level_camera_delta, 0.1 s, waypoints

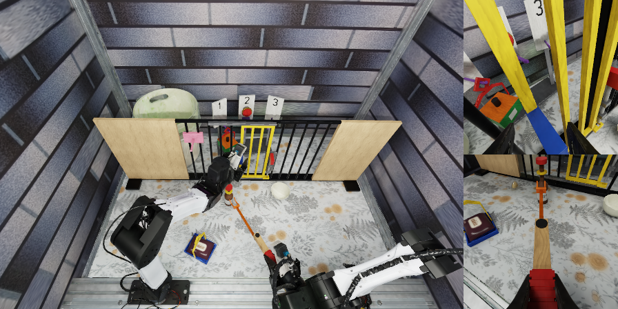R 133 778 214, -45 46 77, 88 5 48, 23. L 39 680 555, 46 21 87, 84 21 -50, 54. Camera 886, 1 77 64, 100 -1 0

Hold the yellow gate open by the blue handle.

R499496500500499503477 L500500500500501500501
